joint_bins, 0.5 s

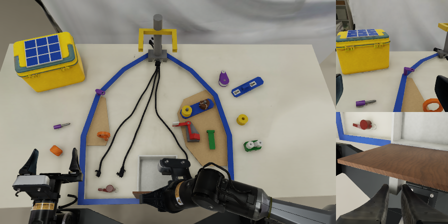R joints 68 75 -56 15 53 62, 55 3 192, -4 42 -90, 1 -91 -43, 13. L joints 2 0 1 3 10 -2, 185 299 202, 100 4 -9, 3 -100 -3, 99. Camera 9 14 857, 42 -5 -90, -2 -100 5

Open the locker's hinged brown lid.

127 128 128 128 129 127 78 128 128 128 128 128 128 255
